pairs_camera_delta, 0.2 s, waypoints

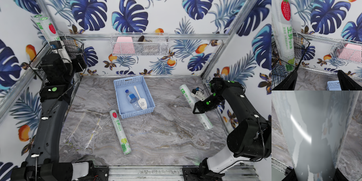R 380 127 740, -25 59 77, 90 -15 41, 48. L -301 -162 588, -11 -71 69, 98 -19 -4, 75. Camera 808, 0 -63 -78

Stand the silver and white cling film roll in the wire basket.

R: position x=-45 y=-25 z=-21 rotation rx=+3.7 ry=-4.4 rz=+1.6 grip=-42 | L: position x=+25 y=+11 z=+4 rotation rx=-1.1 ry=+7.2 rz=+3.8 grip=+1
